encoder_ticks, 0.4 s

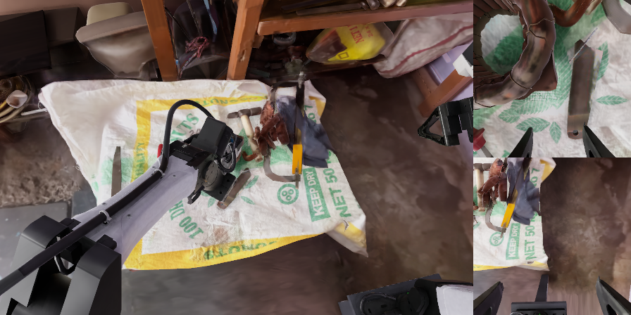R joints -13 77 99 -86 -5 -11, 270 -357 306, 45 -1 -89, -2 -100 0, 92. L joints -36 115 83 -41 2 8, 359 48 53, 23 -20 -95, -70 -72 -2, 50. Camera 73 58 679, 49 -10 -87, -20 -98 0
1896,2929,3170,1074,1991,1927,92,1640,3356,2997,1579,2072,2144,50

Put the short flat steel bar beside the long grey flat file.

1896,2929,3170,1074,1991,1927,92,1607,3364,2996,1605,2085,2169,51
